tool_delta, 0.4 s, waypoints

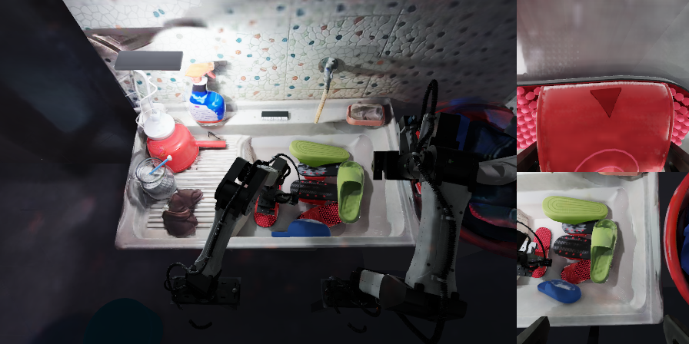R 329 662 358, 2 88 48, 100 -1 -3, 94. L 16 1105 437, -1 100 0, -19 0 -98, 94. Camera 1153, -2 89 46, 100 2 0

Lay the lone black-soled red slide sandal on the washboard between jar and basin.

R500500500 L498504501499500500500
